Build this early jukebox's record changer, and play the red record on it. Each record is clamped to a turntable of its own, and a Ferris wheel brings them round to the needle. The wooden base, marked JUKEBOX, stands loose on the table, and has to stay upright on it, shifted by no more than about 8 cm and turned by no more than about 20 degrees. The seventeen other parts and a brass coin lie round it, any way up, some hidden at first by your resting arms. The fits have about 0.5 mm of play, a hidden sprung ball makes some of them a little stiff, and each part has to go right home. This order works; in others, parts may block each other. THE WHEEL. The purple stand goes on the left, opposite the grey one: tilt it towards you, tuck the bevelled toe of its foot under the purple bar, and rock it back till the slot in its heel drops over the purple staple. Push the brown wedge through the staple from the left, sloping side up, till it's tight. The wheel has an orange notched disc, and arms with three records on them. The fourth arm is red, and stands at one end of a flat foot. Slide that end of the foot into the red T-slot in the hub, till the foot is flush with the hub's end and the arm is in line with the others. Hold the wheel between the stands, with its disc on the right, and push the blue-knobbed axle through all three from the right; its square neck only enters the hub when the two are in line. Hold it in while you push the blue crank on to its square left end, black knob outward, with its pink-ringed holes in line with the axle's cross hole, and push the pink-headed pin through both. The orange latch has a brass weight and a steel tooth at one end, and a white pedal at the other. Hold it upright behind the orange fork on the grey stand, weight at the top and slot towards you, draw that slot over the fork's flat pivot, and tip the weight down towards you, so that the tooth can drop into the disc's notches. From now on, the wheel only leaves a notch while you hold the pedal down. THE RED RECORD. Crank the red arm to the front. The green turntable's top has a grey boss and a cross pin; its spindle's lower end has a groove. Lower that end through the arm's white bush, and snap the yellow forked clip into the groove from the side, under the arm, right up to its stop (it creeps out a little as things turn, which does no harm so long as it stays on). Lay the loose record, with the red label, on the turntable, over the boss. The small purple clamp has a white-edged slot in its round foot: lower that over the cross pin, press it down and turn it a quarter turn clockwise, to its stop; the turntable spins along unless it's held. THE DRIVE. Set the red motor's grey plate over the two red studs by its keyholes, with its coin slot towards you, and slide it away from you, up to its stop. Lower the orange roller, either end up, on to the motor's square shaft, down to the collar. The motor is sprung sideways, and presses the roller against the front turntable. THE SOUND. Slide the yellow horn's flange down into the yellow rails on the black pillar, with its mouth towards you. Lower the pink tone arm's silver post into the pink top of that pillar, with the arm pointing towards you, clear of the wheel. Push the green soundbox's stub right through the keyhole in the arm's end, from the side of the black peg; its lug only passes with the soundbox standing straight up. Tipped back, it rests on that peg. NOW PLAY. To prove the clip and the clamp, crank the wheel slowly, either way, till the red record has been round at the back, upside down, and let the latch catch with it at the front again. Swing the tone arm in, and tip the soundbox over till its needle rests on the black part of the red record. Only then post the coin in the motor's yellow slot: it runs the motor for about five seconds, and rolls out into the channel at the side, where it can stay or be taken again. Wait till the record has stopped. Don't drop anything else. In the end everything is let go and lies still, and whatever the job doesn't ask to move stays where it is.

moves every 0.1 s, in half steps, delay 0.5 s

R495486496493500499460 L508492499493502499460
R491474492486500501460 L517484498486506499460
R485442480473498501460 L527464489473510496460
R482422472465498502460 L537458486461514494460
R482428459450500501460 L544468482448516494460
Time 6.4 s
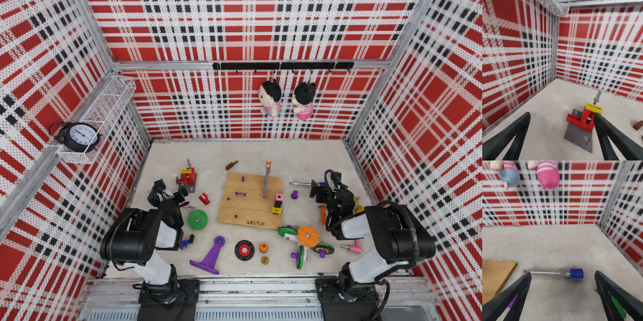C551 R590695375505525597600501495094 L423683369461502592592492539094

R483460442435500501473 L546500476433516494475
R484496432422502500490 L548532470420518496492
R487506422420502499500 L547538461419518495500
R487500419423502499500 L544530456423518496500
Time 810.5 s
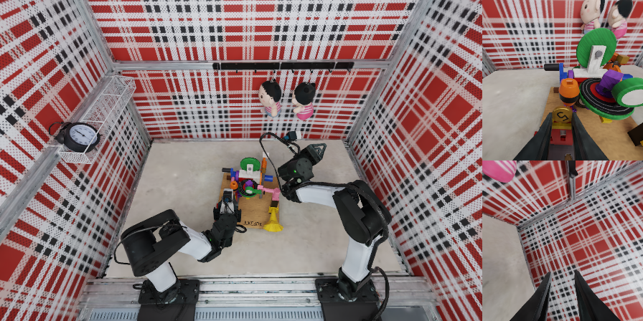C551 R578649383581495559521410463035 L489690356507516598600503492029

hold
hold
hold
L497502497
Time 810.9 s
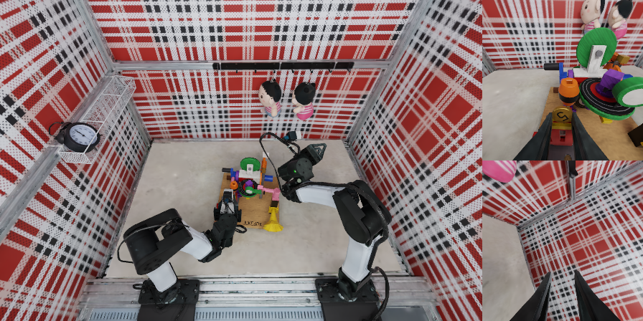C551 R578649383581495559521410463035 L489690357507515599600502492029

L497502497
L498502499
hold
hold
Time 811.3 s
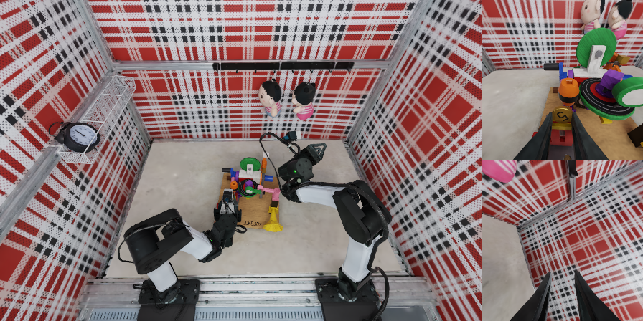C551 R578649383581495559521410463035 L489690357507515599600502492029

L498502499500500500516
L498502499500500500516
L498502499500500500515
hold
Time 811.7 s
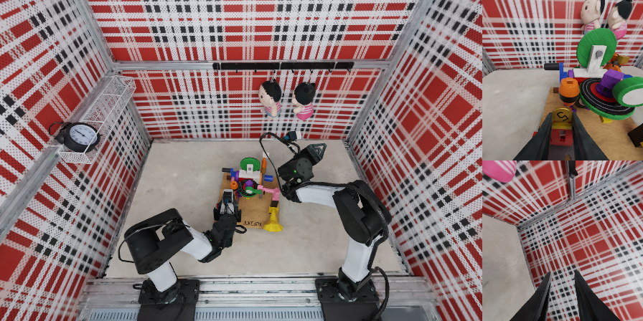C551 R578649383581495559521410463035 L489690357507515599600502492029

hold
hold
hold
hold
hold
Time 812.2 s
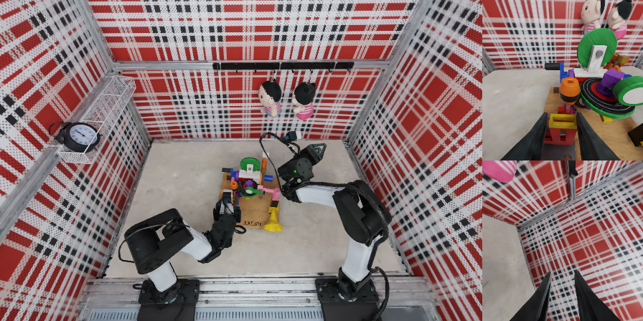C551 R578649383581495559521410463035 L489690356508514599600502492044

hold
hold
L498498483
L497496469
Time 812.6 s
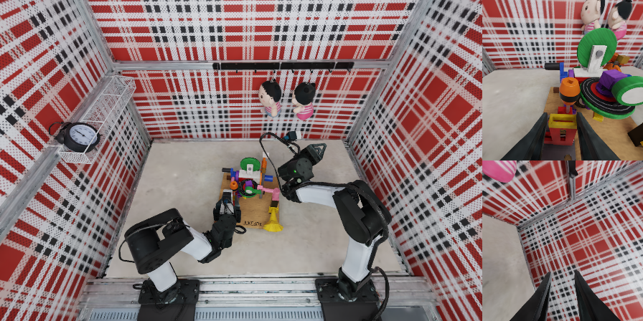C551 R578649383581495559521410463035 L489690356508514599600502492044

L497494459
L494486472
L492484478501496496500
L488488480500494497500
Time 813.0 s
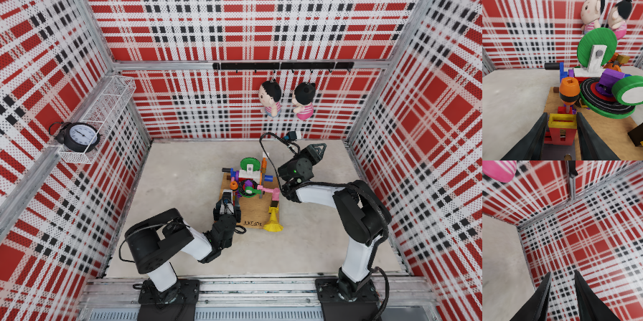C551 R578649383581495559521410463035 L489691356508515599600502492044

L488492477
L489492478
L488494480
L490494481
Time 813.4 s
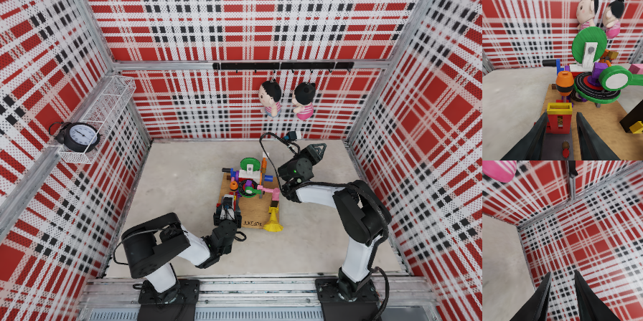C551 R578649383581495559521410463035 L490691351510515598599503490044

L488494483
L489494488
L489496494
L493494496
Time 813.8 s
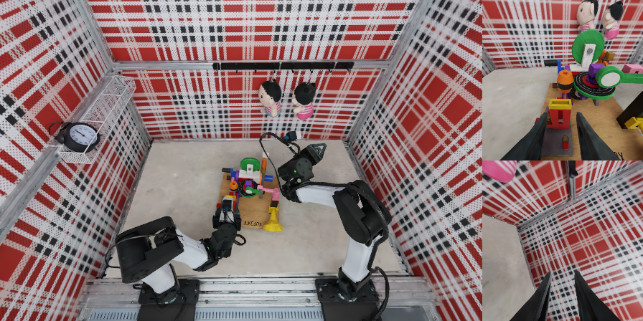C551 R578649383581495559521410463035 L489690348510515598599502490044

L494494498
L494494498
L494494498
L494494498
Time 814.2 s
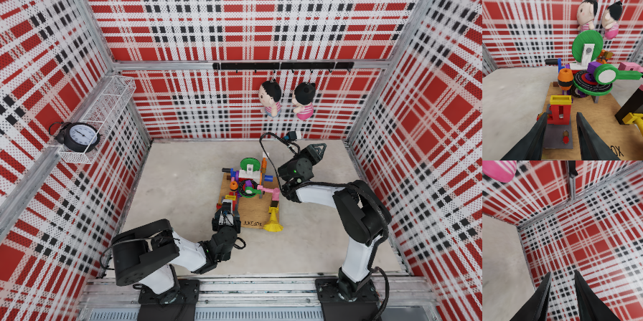C551 R578649383581495559521410463035 L489690346509515598599503490044

L497498497
hold
hold
hold
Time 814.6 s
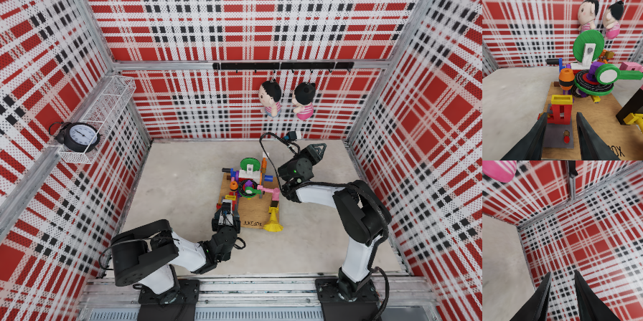C551 R578649383581495559521410463035 L489689346508515599600503491044

hold
hold
hold
hold
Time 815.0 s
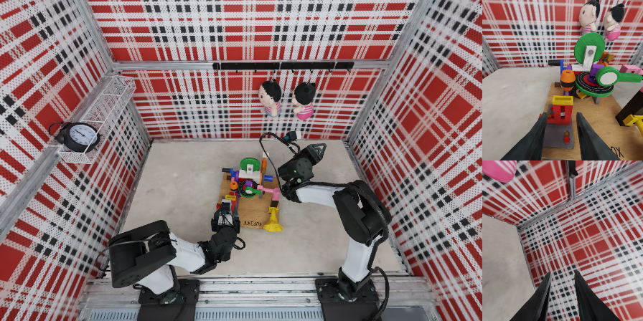C551 R578649383581495559521410463035 L488689345508515599600502492044

hold
hold
hold
hold
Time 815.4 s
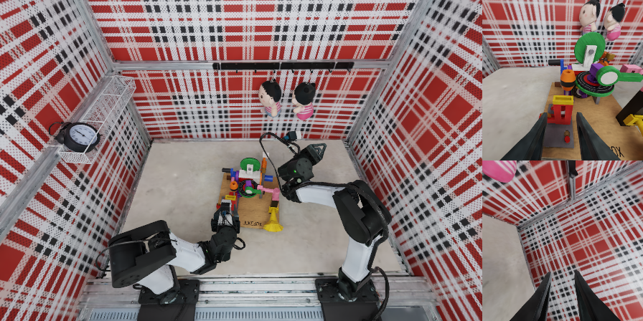C551 R578649383581495559521410463035 L488689345508515599600502492044

hold
hold
hold
hold
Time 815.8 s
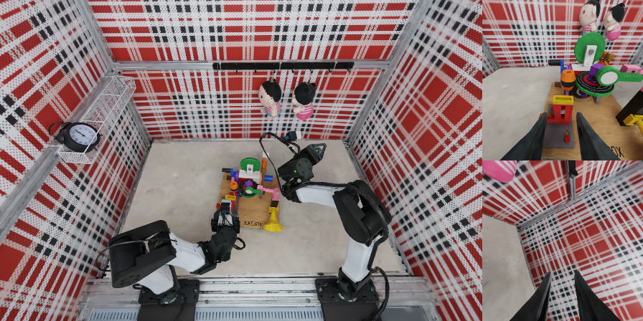C551 R578649383581495559521410463035 L488689345508515599600502492044

hold
hold
hold
hold
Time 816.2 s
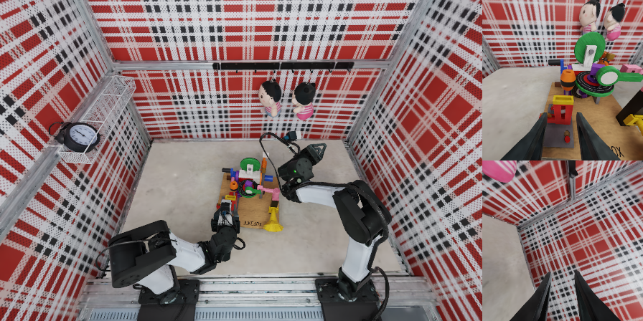C551 R578649383581495559521410463035 L488689345508515599600502492044

hold
hold
hold
hold
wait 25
done
